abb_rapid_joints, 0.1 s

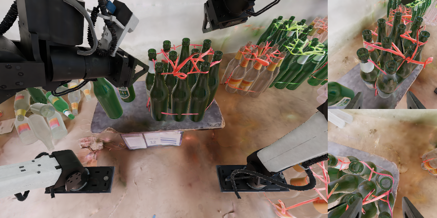R joints 20 91 108 -72 0 -1, 355 -150 322, 53 20 -82, 36 -93 0, 52. L joints -44 54 60 -36 0 0, 225 64 301, 62 -59 -52, -69 -73 0, 56. Camera -82 -10 543, 56 2 -83, -1 -100 -3
T_ROB_R: MoveAbsJ [20.0,90.8,107.7,-72.4,-0.5,-0.8], vmax, fine, tool0;
T_ROB_R: g_MoveTo 52.0;
T_ROB_L: MoveAbsJ [-44.2,54.2,59.5,-36.3,-0.4,-0.4], vmax, fine, tool0;
T_ROB_L: g_MoveTo 56.0;

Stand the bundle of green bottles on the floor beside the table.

T_ROB_R: MoveAbsJ [19.8,91.4,107.0,-72.5,-0.9,-1.3], vmax, fine, tool0;
T_ROB_R: g_MoveTo 52.2;
T_ROB_L: MoveAbsJ [-44.3,54.3,59.2,-35.7,-0.2,-0.1], vmax, fine, tool0;
